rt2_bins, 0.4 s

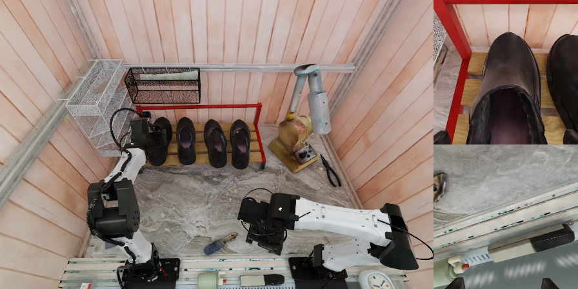R 48 -79 132, -16 7 -98, -37 -93 0, 61. L 496 347 195, 82 5 -57, 6 -100 0, 91. Camera -120 78 871, 64 -2 -77, -1 -100 1

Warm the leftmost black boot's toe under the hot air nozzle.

0 128 128 128 128 128 128 89 128 128 128 128 127 128 1
